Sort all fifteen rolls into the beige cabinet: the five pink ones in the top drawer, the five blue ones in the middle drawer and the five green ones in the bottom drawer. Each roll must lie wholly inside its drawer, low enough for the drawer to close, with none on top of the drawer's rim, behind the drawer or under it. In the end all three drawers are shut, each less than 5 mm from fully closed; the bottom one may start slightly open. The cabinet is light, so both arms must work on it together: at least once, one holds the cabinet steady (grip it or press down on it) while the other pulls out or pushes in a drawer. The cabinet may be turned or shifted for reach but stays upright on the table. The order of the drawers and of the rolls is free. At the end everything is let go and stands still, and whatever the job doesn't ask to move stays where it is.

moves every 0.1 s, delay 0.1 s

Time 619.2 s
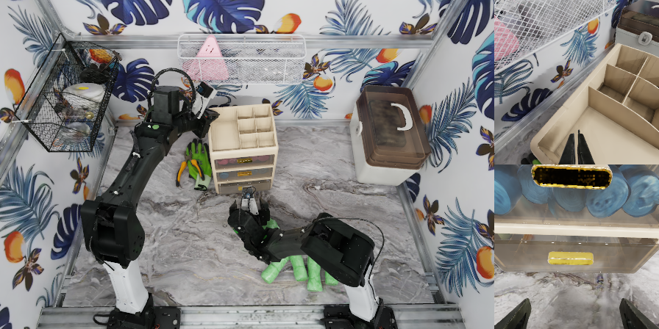C556 R501723366493541591599496510081 L477664407564544563569505428005

R498499501 L497526495489499502500
R498499500 L497526495490499502500
R498499500 L497526495490499502500
R498499500 L497526495490499502500
R498499500 L497526495489499502500
R498499500 L497526495489499502500
R498499500 L497526495490499502500
R498500500 L497526495490499502500
R498500500 L497526495490499502500
L497527495489499502500
L497527495490499502500
R497500505 L497527495490499502500
R496500509 L497526495490499502500
R494500517 L497527495489499502500
R492497524 L497526495490499502500
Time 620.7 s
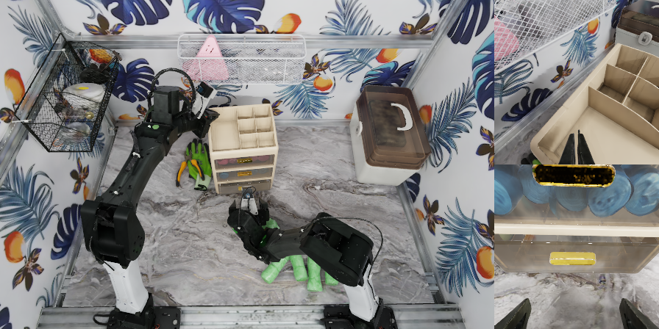C556 R499723367492541591599497510081 L477664407564544563569505428005

R494496527 L497527495490499502500
R496497527 L497526495490499502500
R496499523500500498500 L497527495490498502500
R496500521 L497526495490499502500
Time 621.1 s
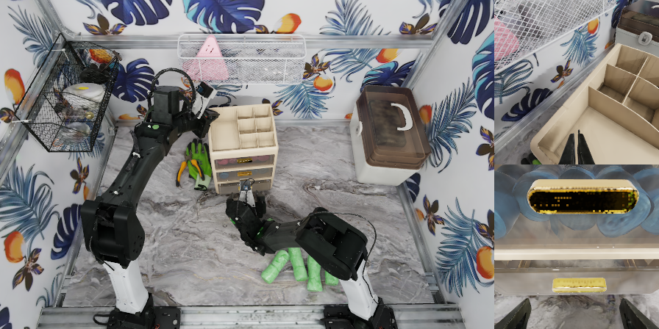C556 R498723374492540591600500509081 L477664407564544563569505428005

R497500517 L497527495490499502500
R498500515499499497500 L497526495490499502500
R500500511499499497500 L497526495489499502500
R501500509 L497526495489499502500
